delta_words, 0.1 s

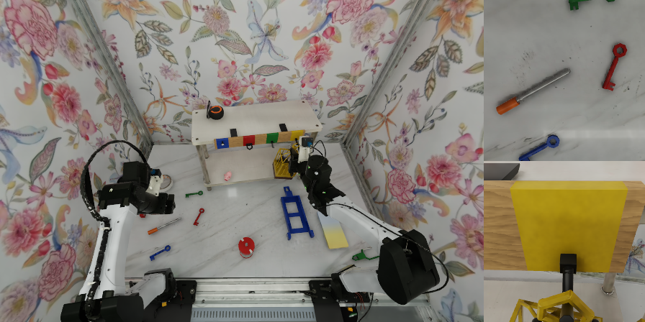R 204 596 546, -14 14 98, 99 1 14, 27. L -293 661 340, 3 94 35, 100 -3 0, 87. Camera 878, -1 77 64, 100 1 0

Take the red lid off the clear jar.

R right 6 down 11 near 24 tipnear 3 tipright 1 open 1 L right 31 down 16 near 20 tipnear 7 ccw 9 open 1
